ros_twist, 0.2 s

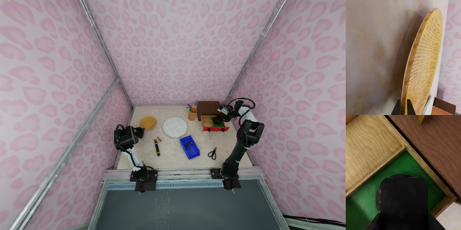R 443 -390 134, 35 36 -86, 74 -68 2, 48. L 411 374 22, 82 -29 -50, 47 -17 87, 6. Camera -134 87 887, 64 -1 -77, -2 -100 -1

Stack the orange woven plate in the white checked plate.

right_twist: {linear: {x: 0.001, y: 0.000, z: 0.003}, angular: {x: 0.01, y: 0.01, z: 0.01}}
right_gripper: {position: 0.037}
left_twist: {linear: {x: 0.002, y: 0.001, z: 0.001}, angular: {x: 0.00, y: 0.00, z: 0.00}}
left_gripper: {position: 0.000}
